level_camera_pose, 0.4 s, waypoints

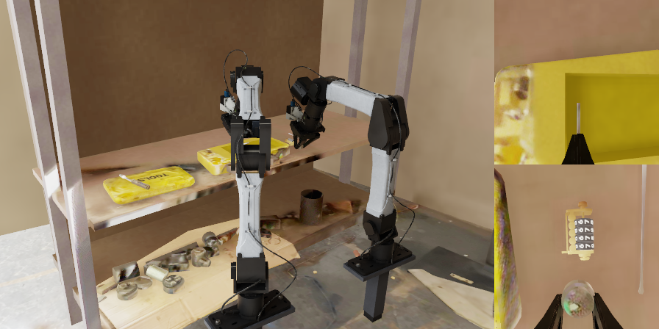R 179 480 1375, -20 89 41, 87 -2 49, 27. L -37 423 1263, -24 86 46, 86 -3 51, 2. Camera 932, 0 37 93, 100 0 0
R545620594480589541587498549027 L491606566476586546586497551002

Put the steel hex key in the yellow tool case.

R546617592478589540586499550039 L492610569474588541585501552000
